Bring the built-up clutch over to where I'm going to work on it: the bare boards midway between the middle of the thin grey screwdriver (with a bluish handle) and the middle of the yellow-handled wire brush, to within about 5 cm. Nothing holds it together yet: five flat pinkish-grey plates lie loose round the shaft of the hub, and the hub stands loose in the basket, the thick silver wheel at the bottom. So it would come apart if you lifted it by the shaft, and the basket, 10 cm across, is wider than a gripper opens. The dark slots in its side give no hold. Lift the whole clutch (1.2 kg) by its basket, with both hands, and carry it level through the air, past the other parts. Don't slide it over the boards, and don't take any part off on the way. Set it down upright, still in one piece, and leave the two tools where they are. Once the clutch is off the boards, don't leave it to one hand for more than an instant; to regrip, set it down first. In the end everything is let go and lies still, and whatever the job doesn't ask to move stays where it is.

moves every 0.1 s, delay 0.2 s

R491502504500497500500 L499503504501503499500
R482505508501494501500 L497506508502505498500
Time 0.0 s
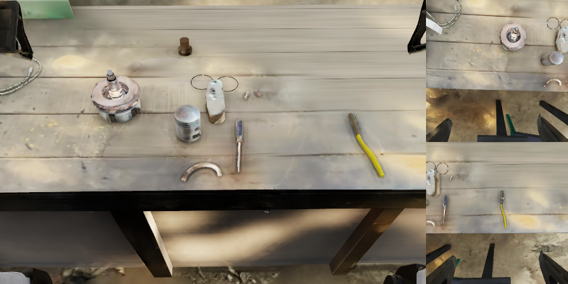C551 R577565341500587549600500501092 L428567338500590544600498505092

R466510517502489502500 L495512516505510497500
R453512522503485503500 L493517523507515495500
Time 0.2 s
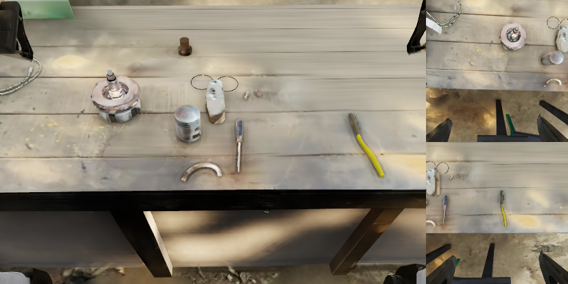C551 R576565341499587549600500502092 L428568338500590544600498505092

R439516527503481504500 L494522527509521493500
R431520530503478504500 L495525531510525492500
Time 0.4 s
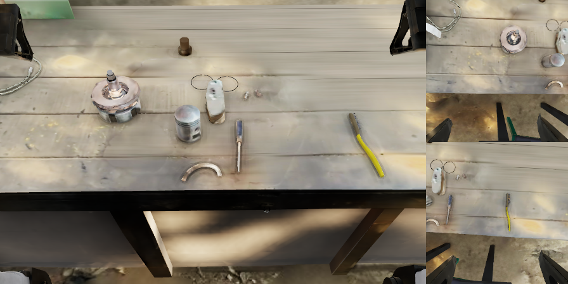C551 R570567344495587550600500510092 L426570341502589546600497502092

R426523531502477505500 L497526532512528491500
R424524530501476505500 L499526533513529491500
